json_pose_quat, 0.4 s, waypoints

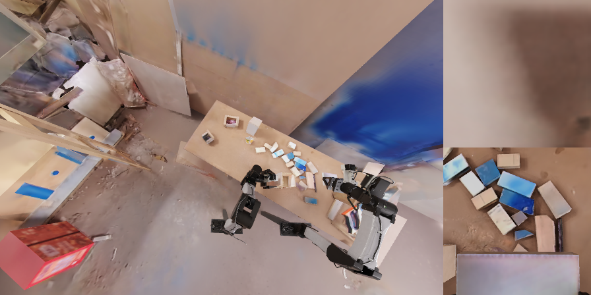R 305 -325 287, 48 1 -88, -8 -100 -5, 77. L 304 -79 109, -8 -98 -20, -100 8 4, 76. Camera 215 279 1058, 31 1 -95, 4 -100 1
{"right": {"position": [0.305, -0.325, 0.287], "rotation": [0.015, -0.967, 0.046, -0.249], "gripper": 0.077}, "left": {"position": [0.304, -0.079, 0.109], "rotation": [0.474, 0.536, -0.559, 0.419], "gripper": 0.076}}

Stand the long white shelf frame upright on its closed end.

{"right": {"rotation": [0.014, -0.967, 0.046, -0.249], "gripper": 0.036}, "left": {"position": [0.304, -0.079, 0.110], "rotation": [0.475, 0.536, -0.559, 0.419], "gripper": 0.092}}
